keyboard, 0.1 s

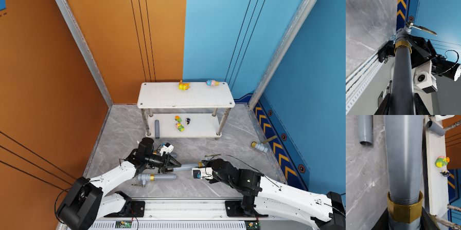R 149 744 293, -46 66 59, 3 -66 76, 41. L 18 712 274, 96 20 -19, 22 -97 11, 33. Camera 893, -1 76 65, 100 1 0

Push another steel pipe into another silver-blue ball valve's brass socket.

R> f1 k4 q1 l1 x41 L> i4 e1 x33
